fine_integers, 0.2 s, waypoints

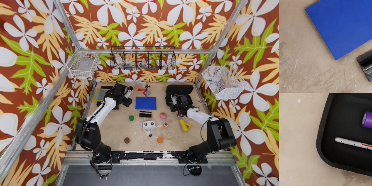R 387 -219 84, 63 14 -76, 22 -98 0, 27. L 376 157 172, 46 -32 -83, -56 -83 1, 51. Camera -125 60 896, 63 1 -78, 0 -100 -1
38680,-21943,8394,-28654,-3224,-10523,2670,37561,15715,17178,27247,-8250,8256,5063

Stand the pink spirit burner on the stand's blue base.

44715,-27006,8835,-28962,-1025,-11521,2208,34234,7821,18772,25133,-11362,8175,6684
